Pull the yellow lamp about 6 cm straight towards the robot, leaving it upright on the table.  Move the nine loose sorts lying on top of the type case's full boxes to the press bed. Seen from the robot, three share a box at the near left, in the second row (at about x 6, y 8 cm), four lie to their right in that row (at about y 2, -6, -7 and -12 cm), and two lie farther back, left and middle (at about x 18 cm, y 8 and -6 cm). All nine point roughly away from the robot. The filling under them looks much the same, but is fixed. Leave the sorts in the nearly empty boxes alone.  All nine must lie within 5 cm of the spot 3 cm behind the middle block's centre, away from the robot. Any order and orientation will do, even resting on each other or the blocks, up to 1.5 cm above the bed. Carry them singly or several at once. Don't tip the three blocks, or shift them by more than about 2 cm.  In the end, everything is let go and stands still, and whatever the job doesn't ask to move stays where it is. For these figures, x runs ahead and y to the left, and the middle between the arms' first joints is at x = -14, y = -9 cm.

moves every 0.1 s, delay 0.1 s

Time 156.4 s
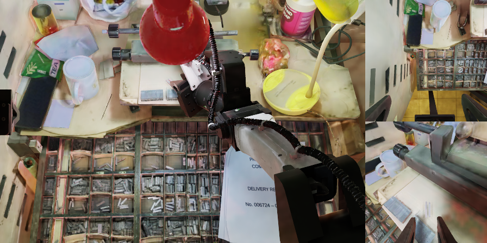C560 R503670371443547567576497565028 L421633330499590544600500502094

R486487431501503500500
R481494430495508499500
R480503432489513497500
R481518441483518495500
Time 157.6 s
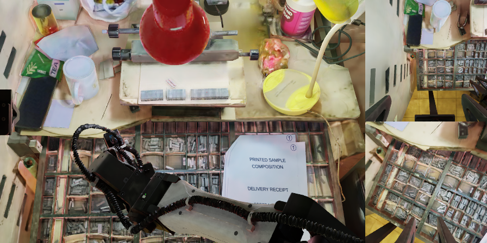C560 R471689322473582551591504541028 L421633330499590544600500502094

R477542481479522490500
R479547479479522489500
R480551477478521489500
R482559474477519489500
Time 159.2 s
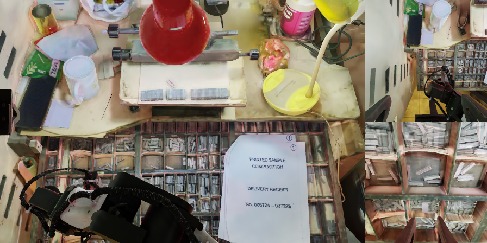C560 R451736311501598520600498506028 L421633330499590544600500502094

R506505492497501496500
R506505492497501496500
R506505492497501496500
R506505492497501496500
R506505492497501496500
R506504493497501496500
R506502494498501496500
R506500496498501497500
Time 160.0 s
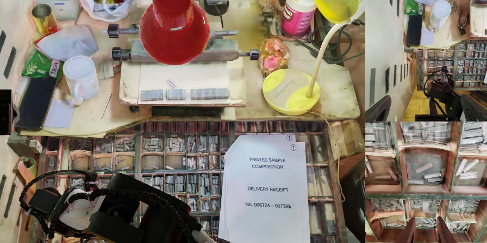C560 R451737309502598519600497505028 L421633330499590544600500502094

R506500497498500497500
R506500497498500497500
R506500498499500497500
R506500498499500497500
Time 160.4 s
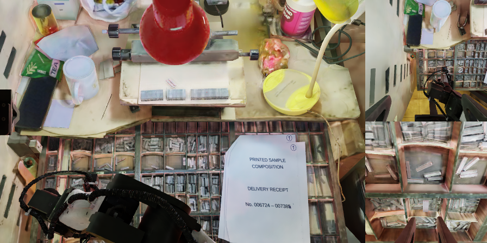C560 R451737309502598519600497505028 L421633330499590544600500502094

R506500498499500497500
R507500498499500497500
R507500498499500497500
R507500498499500497500
R507500498499500497500
R507500498499500497500
R506500498499500497500
R505500498
R503500499
hold
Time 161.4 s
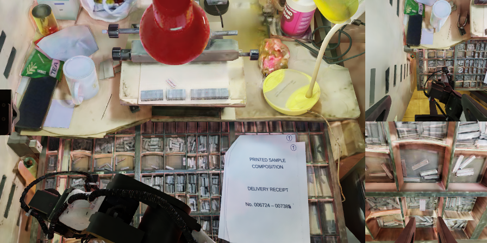C560 R452737309504598518600495505028 L421633330499590544600500502094

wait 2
R496505502501500501500
R491510504502500504500
R491514504502500504500
R490516505502500505500
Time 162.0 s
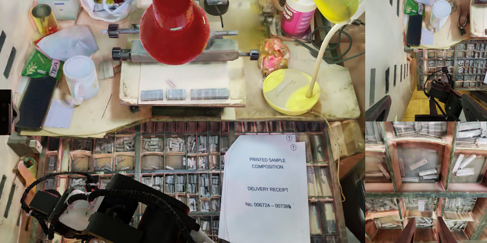C560 R452739309505598517600495505028 L421633330499590544600500502094

R490515506502500505500
R490513506502500505500
R491510508502501505500
R491508509502501505500
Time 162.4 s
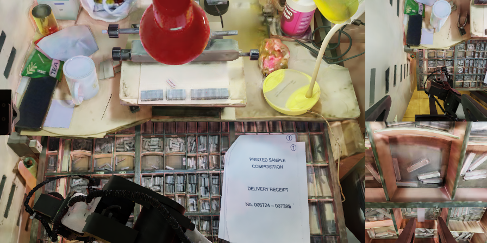C560 R452744309504598518600495505028 L421633330499590544600500502094

R493507508502501504500
R495507507502501504500
R501510505501501502500
R506515503500501500500
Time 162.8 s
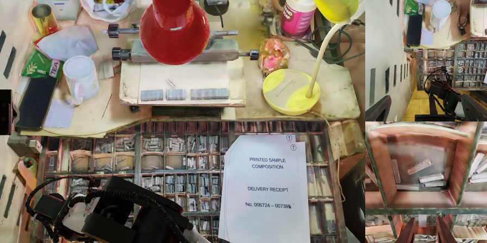C560 R451745309503598518600496505028 L421633330499590544600500502094

R506514502500501500473
R505513501500501500473
R508512500500501498490
R510512502500501498494
